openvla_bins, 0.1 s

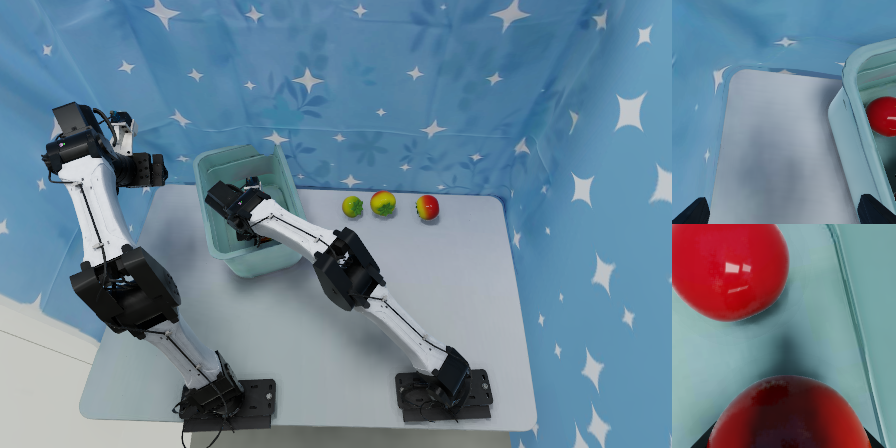R -186 7 1005, 1 7 100, 99 -12 -1, 68. L -419 -106 844, -2 -1 100, 100 -7 2, 86. Camera 915, -2 -52 -85

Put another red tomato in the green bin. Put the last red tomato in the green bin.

128 129 132 128 129 128 167 128 128 128 128 128 128 236
